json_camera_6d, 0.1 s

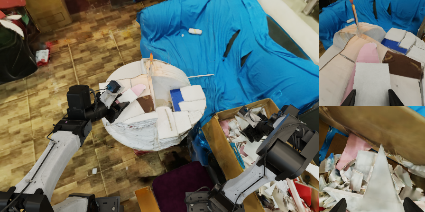R 401 95 928, -18 5 98, 73 -67 17, 73. L -136 -22 764, 60 -34 72, 69 68 -26, 41. Camera 1044, -1 -45 -89
{"right": {"position": [0.401, 0.095, 0.928], "rotation": [-0.663, -0.744, -0.083, 0.727, -0.667, 0.166], "gripper": 0.073}, "left": {"position": [-0.136, -0.022, 0.764], "rotation": [0.403, -0.652, -0.642, 0.687, 0.679, -0.257], "gripper": 0.041}}

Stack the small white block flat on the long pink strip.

{"right": {"position": [0.406, 0.078, 0.937], "rotation": [-0.690, -0.717, -0.097, 0.718, -0.695, 0.028], "gripper": 0.073}, "left": {"position": [-0.135, -0.021, 0.771], "rotation": [0.411, -0.663, -0.626, 0.693, 0.673, -0.259], "gripper": 0.000}}
